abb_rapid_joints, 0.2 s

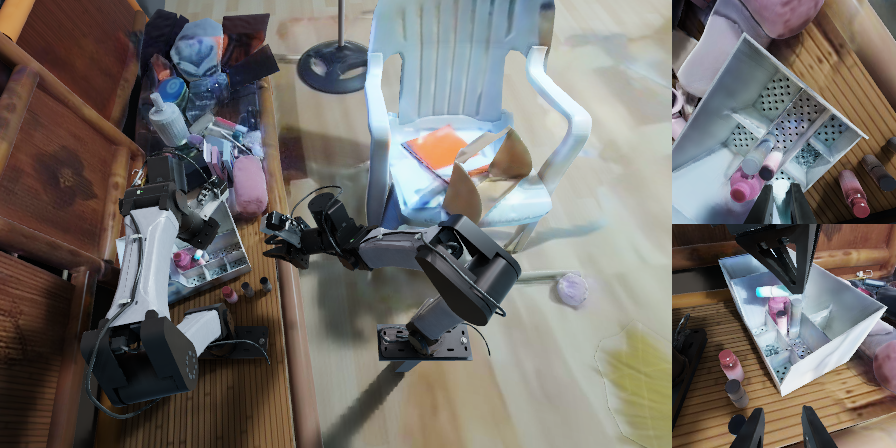R joints 47 85 34 23 -36 -18, 183 123 135, 5 92 -38, 100 -6 0, 27. L joints 11 60 54 -66 3 39, 209 267 155, 30 1 -95, -44 -89 -15, 13. Camera -170 -28 856, 50 0 -87, 0 -100 0
T_ROB_R: MoveAbsJ [47.3,84.9,33.9,22.9,-35.6,-18.2], vmax, fine, tool0;
T_ROB_R: g_MoveTo 27.4;
T_ROB_L: MoveAbsJ [11.4,60.4,53.7,-65.6,3.3,38.7], vmax, fine, tool0;
T_ROB_L: g_MoveTo 13.2;

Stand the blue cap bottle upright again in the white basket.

T_ROB_R: g_MoveTo 28.0;
T_ROB_L: MoveAbsJ [16.1,60.7,55.3,-68.2,6.7,27.6], vmax, fine, tool0;
T_ROB_L: g_MoveTo 10.2;
